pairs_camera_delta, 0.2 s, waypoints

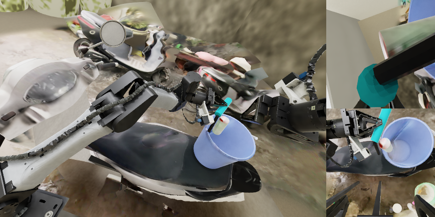R 259 40 349, -18 23 96, 92 39 8, 93. L 254 -12 560, 96 29 4, -17 44 88, 27. Camera 1504, 32 -64 -70

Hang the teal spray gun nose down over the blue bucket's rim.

R: position x=+0 y=+0 z=+0 | L: position x=-2 y=+14 z=+19 rotation rx=+0.2 ry=-0.9 rz=+0.9 grip=-27
